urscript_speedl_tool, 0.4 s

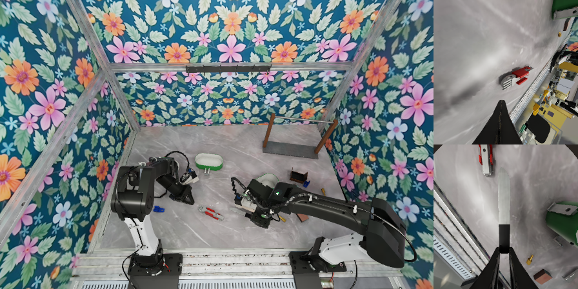R 153 800 263, -16 99 5, 44 3 90, 16. L -117 842 346, 61 74 -30, 67 -67 -32, 0. Camera 888, -1 78 63, 100 1 0

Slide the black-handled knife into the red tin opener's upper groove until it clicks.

speedl(in_tool([0.020, -0.064, 0.080, 0.02, 0.01, -0.08]), a=5) # right
rq_move(255) # right
speedl(in_tool([0.001, -0.005, 0.000, 0.00, 0.00, -0.01]), a=5) # left
rq_move(255) # left
